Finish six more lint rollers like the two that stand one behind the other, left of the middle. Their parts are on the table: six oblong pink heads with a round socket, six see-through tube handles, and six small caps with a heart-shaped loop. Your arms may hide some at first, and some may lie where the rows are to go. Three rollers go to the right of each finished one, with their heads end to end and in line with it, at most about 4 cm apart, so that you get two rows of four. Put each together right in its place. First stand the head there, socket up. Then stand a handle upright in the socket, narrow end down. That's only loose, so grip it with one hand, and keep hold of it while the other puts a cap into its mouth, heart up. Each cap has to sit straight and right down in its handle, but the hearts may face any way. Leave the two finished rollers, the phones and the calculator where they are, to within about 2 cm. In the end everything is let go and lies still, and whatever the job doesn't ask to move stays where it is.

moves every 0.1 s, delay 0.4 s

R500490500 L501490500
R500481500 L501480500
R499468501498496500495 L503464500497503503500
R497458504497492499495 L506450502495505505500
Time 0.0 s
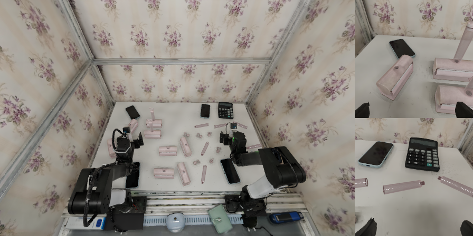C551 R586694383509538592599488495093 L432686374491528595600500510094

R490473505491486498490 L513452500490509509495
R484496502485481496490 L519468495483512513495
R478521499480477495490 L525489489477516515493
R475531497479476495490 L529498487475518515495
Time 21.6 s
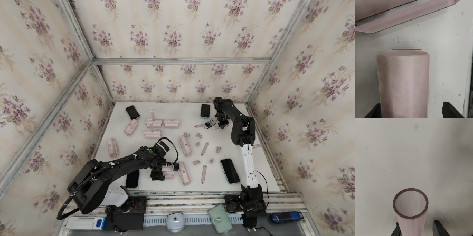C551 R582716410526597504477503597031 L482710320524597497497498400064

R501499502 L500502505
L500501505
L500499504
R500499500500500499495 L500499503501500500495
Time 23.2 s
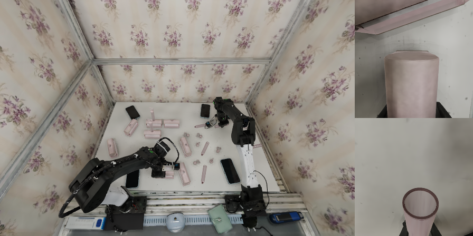C551 R582716411526596506476501597019 L483711322523597499497500400046

R500463500 L500462500
R502452492500504501500 L497449503500500501500
R504453480498508501500 L492446505499499503500
R509472461495512501500 L481457506496498506500
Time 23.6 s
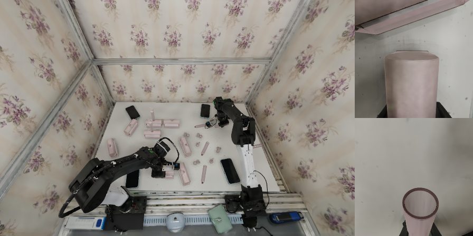C551 R582716411526596506476501597019 L483711322523597499497500400046

R512483453495516501500 L473467507494498508500
R514491451497518501500 L471473508494498507500
R515497457500520501500 L477476514494498506500
R514502462502521501500 L483477520494499505500
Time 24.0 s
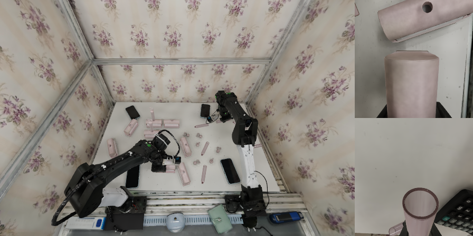C551 R582701410526596508478498598019 L484696326526597503498503400046

R512506465503520501500 L488478524495499504500
R512508466503520501500 L497481527496500503500
R512508466503520501500 L503483528495501502500
R511509467503521501500 L508486529495501502500
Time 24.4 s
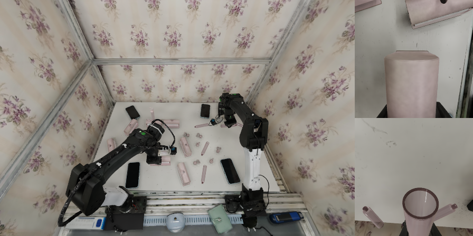C551 R587696394527596498493503600019 L478686332522598501503501400046

R511512468503521501500 L510489531496500501500
R510516468502520501500 L512490530496500501500
R509519468502520501500 L513491529496499500500
R507520472501518501500 L512491532496499500500
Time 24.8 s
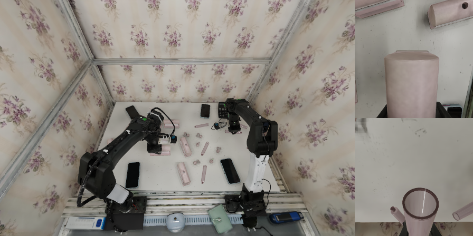C551 R591696381527596494511503599019 L478680344520598500504500400046

R506521475502517501500 L510492532496499500500
R505521478502515501500 L510491533496499499500
R504522481501514502500 L509496532496499499500
R503520485501512502500 L508499532496499499500
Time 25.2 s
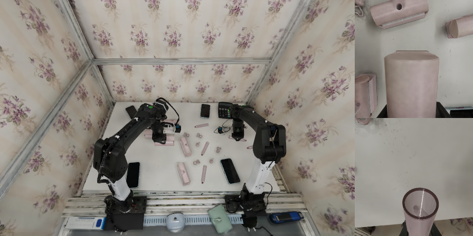C551 R596699370527596490529502596019 L484676358520598501504500400046

R502520487501511502500 L506503532496499499500
R500516490501508502500 L507511530497500499500
R498512494501505502500 L507519528497500498500
R497509498501504502500 L508523526497501498500
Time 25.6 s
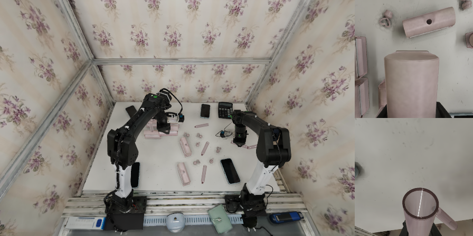C551 R598703363526596487541501591019 L488674372522598502505501400046

R497508497500503502500 L507530521497501498500
R497508496499503502500 L505536516498502498500
R497508495499502502500 L503538510498502498500
R497508496 L502537506
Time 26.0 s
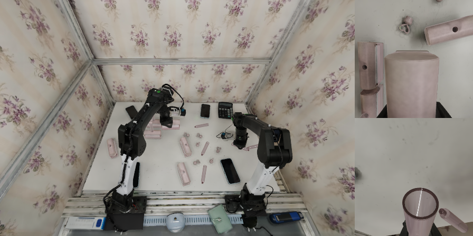C551 R599705361526596487546500589019 L491678384523597503505502400046

R498506497 L502533505499502499500
R499503499 L501528502
L501520502
L500516500
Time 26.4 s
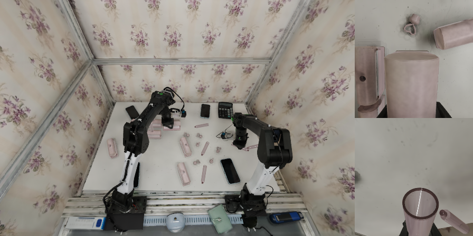C551 R599706361525596487547500588019 L492688389523597501504500400046

L499512499500501499500
L499508499
L498508497
L497506496
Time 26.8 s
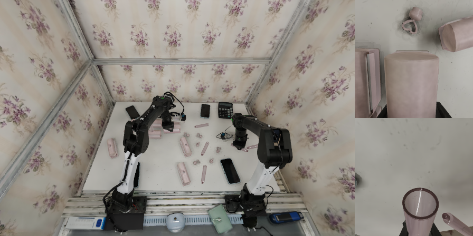C551 R598707361524596487548500588019 L492697390523597500502499400046

L497504496500501499500
L497501497
L499495499
L499493498
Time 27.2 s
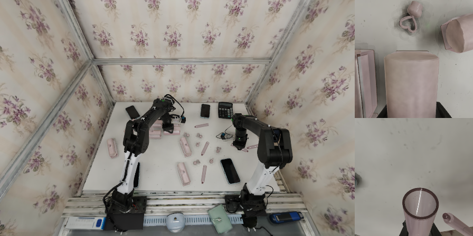C551 R599707361524596487548500588019 L492702389523597499501499400046

L499492497
L498492497
L498492496
L498491496
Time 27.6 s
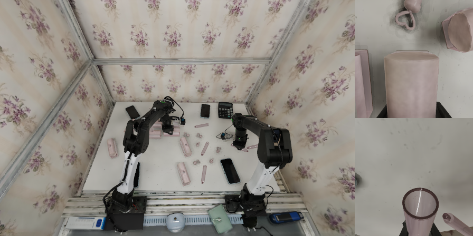C551 R599707361524596487548500588019 L492705389523597499500498400046

L499491497
L500491498
L500494498
L500498498
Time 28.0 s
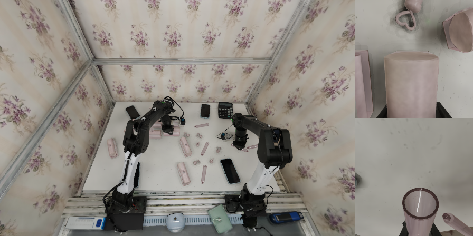C551 R599707361524596487548500588019 L492705389523597499500498400046

L500501498
L499502499
L499502499
L499502499
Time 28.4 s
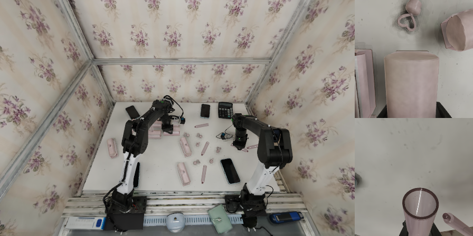C551 R599707361524596487548500588020 L492702389524597500500500400046

L500502499
L500502499
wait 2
R497508501 L499509500
R494515501500500501500 L497516500499500501500
R494522502 L498521500
R496524504 L500522504
R497520506 L501520506
R497516508503500501500 L501518507
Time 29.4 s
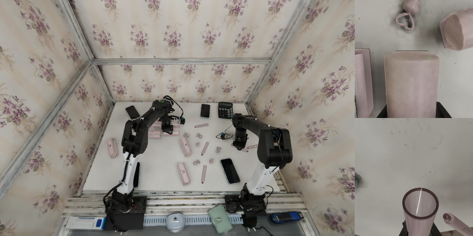C551 R599707360524596487548500588020 L492703388524597499501499400046

R497509508504500501500 L501514507
R497505507503500501500 L501511506
R497503506503500500515 L501510505501500501523
R497502505502500500515 L500510503500500501523
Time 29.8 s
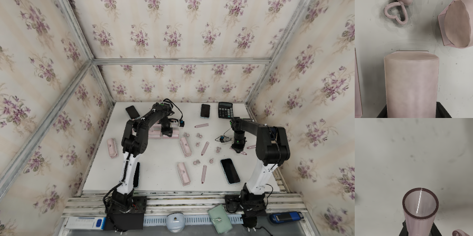C551 R598714359524596484548503588020 L491708387523597497501497400046

R497501504502500500510 L500510503500500501515
R497501504 L500510502
R494487505 L501495504503500500500
R491473506 L501479505506500499500
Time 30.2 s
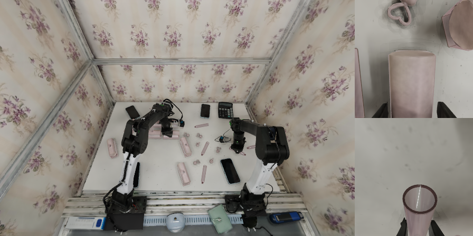C551 R598716360524596485548502588029 L491709388524597499501499400060

R488461507501500501500 L501472505507500498500
R486453509 L502465505509500497500
R477456510502501503500 L503460505510500497500
R469460511503501505500 L504460504510500497500
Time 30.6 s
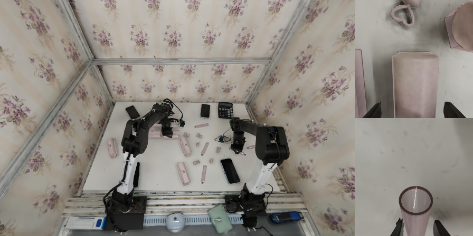C551 R598715360524596486548501588033 L491709388524597500501500400068

R469468509503501505500 L504467503508500497500
R466478510502502506506 L506469501506500496500
R463485513502503506506 L508468500504499494500
R463489515502503505500 L510466500503498492500
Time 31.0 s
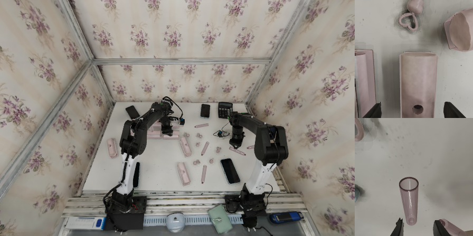C551 R593706365523597488548500588033 L492703389526596505501505400068

R460494516501503506500 L524466501503498488495
R459495516501503506500 L537465504503497485495
R461495516501503506500 L542467505503496484492
R473494510501503504500 L550473508503496483490
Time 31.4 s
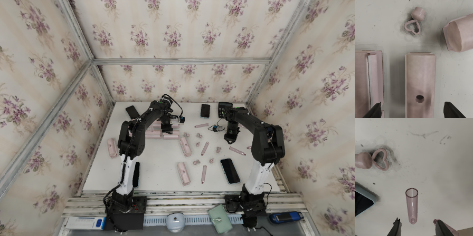C551 R583700370518598492548499588039 L492698389528596507501508400068

R485495503500503503500 L555482509502496482490
R495494499 L553488511502496482495
R497494500 L554496515501495482491
R497494501 L554500517500495481492
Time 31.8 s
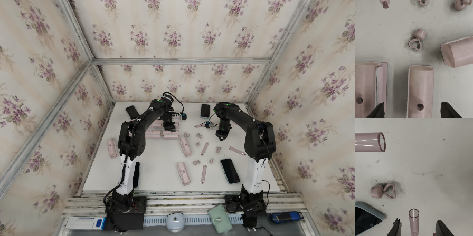C551 R571700376513599493549499587039 L499693390538592509504507400059

R497494502 L552499519501495482495
R498496502 L552499521502496481500
R499498501 L553498523503496479500
L551498524503496480500
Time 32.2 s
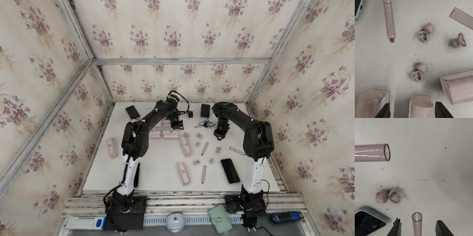C551 R569700376512599493551500586039 L512692392550586510509507401047

L548504526503496479500
L544506527503496480500
L538504525504497481500
L529503523504498483500
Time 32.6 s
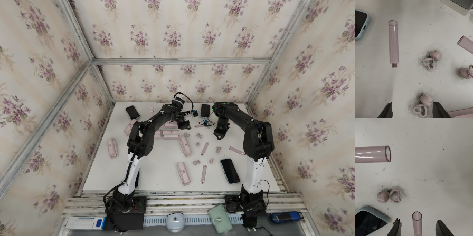C551 R569698376511599493552500586039 L524697396561579512514504401044

L523499521505498484500
L518497519505499485500
L514499516504499487500
L511501510502500490500
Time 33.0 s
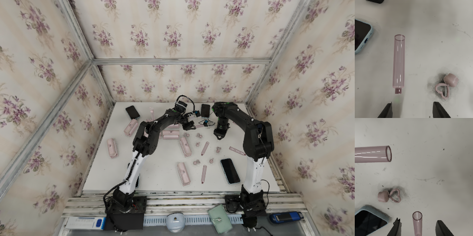C551 R569698376511599493552501586039 L533705401570570514519500402044

L507505508501499493500
L504506507501499494500
L502506507501499494500
L501507507501499494500
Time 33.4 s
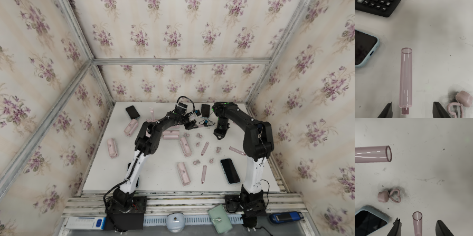C551 R569698376511599493552501586039 L537706405577562516520501402044

L501508507501500494500
L502506507501500494500
L503503506502500495500
L504500504502500496500
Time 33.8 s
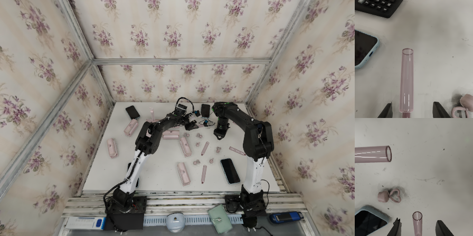C551 R569698376511599493552501586039 L537708406579559517521500402044

L504498503502500497500
L504498504501500497500
L504498503501500497500
L503499503
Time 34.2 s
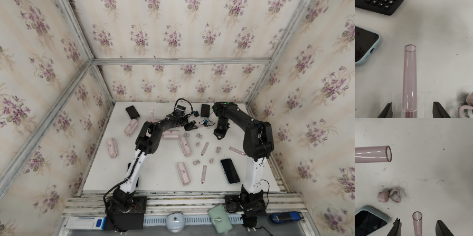C551 R569698376511599493552501586039 L537711407580557517521499402044

L502499502
L502499502
hold
hold
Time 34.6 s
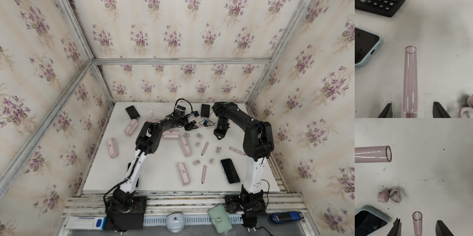C551 R569698376511599493552501586039 L537711407581556517521499402044

hold
L500497501
L500497501
L500497501
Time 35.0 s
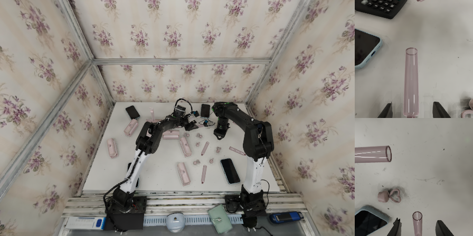C551 R569698376511599493552501586039 L538711408582555517521499402044

L500497501
L500497501
L509501502
L518506503
L524512503
L525519502
L524520498
L520516498
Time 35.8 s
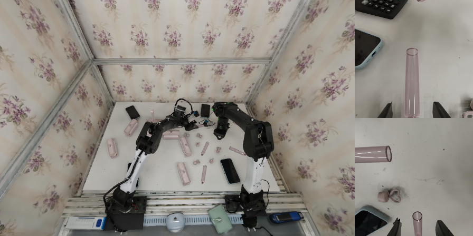C551 R569698376511599493552501586039 L538710409582554518521500402044

L511510498499498503495
L504506500499498503495
L501505500500498503492
L501504500500498502495
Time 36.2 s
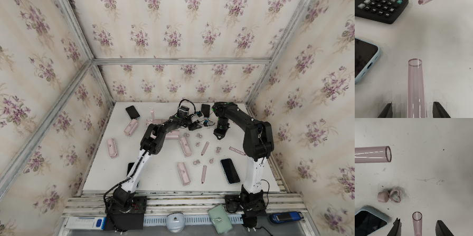C551 R569698376511599493552501586039 L545714410583553517520500402044

L501506500499498503500
L500506500499498503500
L501505499
L501504498
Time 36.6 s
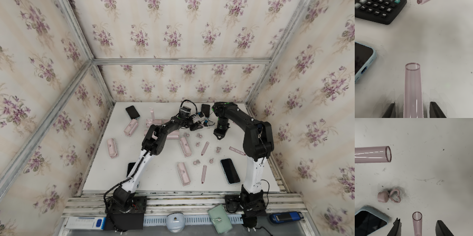C551 R569698376511599493552501586039 L547715410583553517520500402036

L502503498500500501495
L501502498500500500495
L500501499500500500494
hold
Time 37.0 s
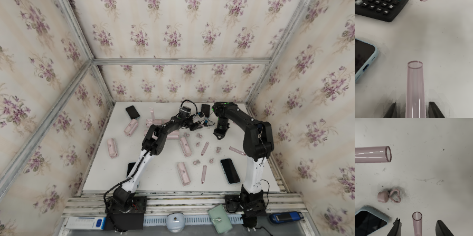C551 R569698376511599493552501586039 L546716411582554518522500402035

hold
hold
hold
hold
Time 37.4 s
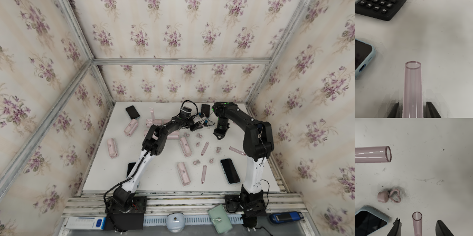C551 R569698376511599493552501586039 L547716410581555518522500402028

L499501500500500500495
L499501500500500500495
L500500500500500499490
L500500500500500499490
L500499500500500499490
L500499500500500500495
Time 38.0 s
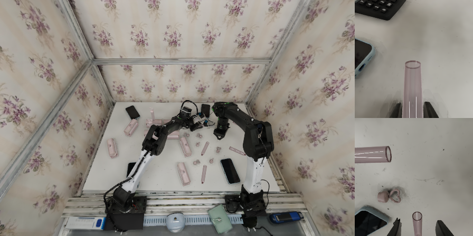C551 R569698376511599493552501586039 L547716410581555518522500402024

L499500500500500500495
L499500500500500500495
L499500499500500500505
L498500500
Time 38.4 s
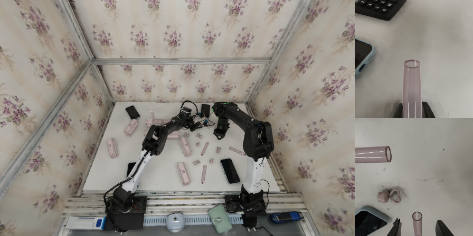C551 R569698376511599493552501586039 L547716410582555519522500402020

L497500501
L497485500
L498470499
L498464498
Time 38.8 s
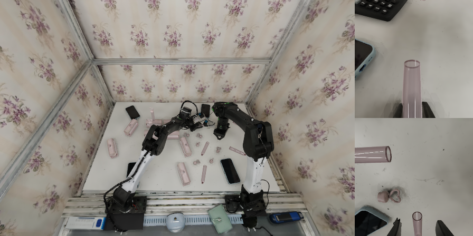C551 R569698376511599493552501586039 L547716411582554519522501402020

L494452500497505498500
L492439504498509494500
L482432509499509493500
L471442510500508494500
